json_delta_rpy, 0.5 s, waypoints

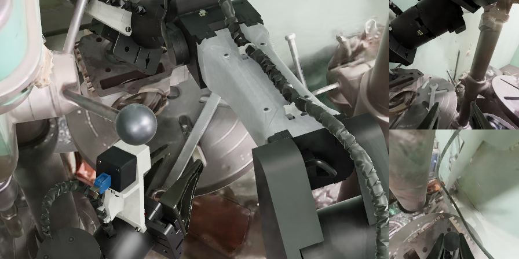R 497 14 621, 49 66 -57, 87 -33 36, 19. L 310 -74 614, 83 -55 3, -55 -82 17, 40. Camera -115 -89 1386, 52 0 -86, -2 -100 -1

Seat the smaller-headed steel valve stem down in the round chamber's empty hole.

{"right": {"position": {"x": 0.7, "y": -9.6, "z": -22.6}, "rotation": {"roll": 0.5, "pitch": 1.5, "yaw": -1.1}, "grip": 0.00}, "left": {"position": {"x": 0.0, "y": 0.0, "z": -0.1}, "rotation": {"roll": 0.0, "pitch": 0.1, "yaw": 0.0}, "grip": 0.43}}
